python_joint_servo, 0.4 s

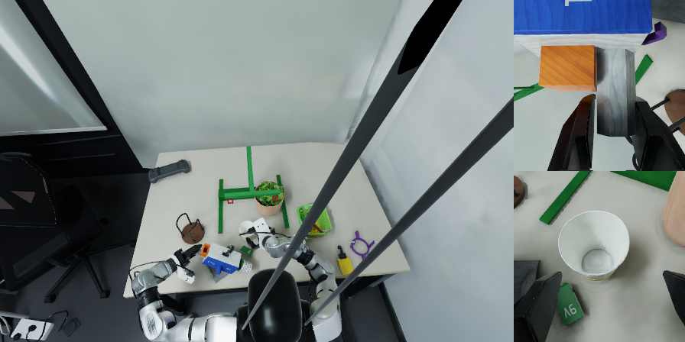R joints -59 -24 38 -3 88 54 -51, 341 30 100, 65 39 -65, 50 -87 -2, 81. L joints -13 76 12 28 67 -77 21, 278 254 138, 64 -66 -39, -5 47 -88, 24. Camera -59 41 1023, 62 -3 -78, -6 -100 -1
right.servo_j([-1.037, -0.415, 0.663, -0.057, 1.542, 0.944, -0.899])
right.gripper.move(0.081)
left.servo_j([-0.220, 1.324, 0.215, 0.481, 1.170, -1.338, 0.364])
left.gripper.move(0.024)

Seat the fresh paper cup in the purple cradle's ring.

right.servo_j([-1.095, -0.359, 0.692, 0.040, 1.487, 0.927, -0.848])
left.servo_j([-0.218, 1.334, 0.200, 0.480, 1.169, -1.330, 0.379])
left.gripper.move(0.000)
